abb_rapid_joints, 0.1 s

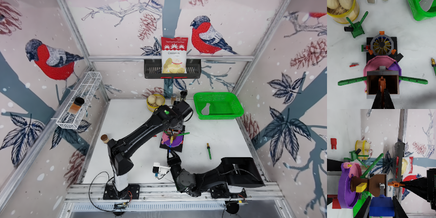R joints 89 99 33 70 72 -97, 168 33 193, 96 29 1, -2 2 100, 30. L joints -53 105 116 -76 -19 -35, 297 6 268, 50 -12 -86, -24 -97 0, 3. Camera -127 74 901, 65 -1 -76, -1 -100 1
T_ROB_R: MoveAbsJ [88.8,98.6,33.4,70.4,72.2,-96.9], vmax, fine, tool0;
T_ROB_R: g_MoveTo 29.7;
T_ROB_L: MoveAbsJ [-52.9,105.0,116.1,-76.0,-18.8,-35.1], vmax, fine, tool0;
T_ROB_L: g_MoveTo 3.1;

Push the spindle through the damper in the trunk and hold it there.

T_ROB_R: g_MoveTo 0.0;
T_ROB_L: MoveAbsJ [-53.1,104.6,114.0,-74.0,-19.1,-35.7], vmax, fine, tool0;
T_ROB_L: g_MoveTo 0.0;
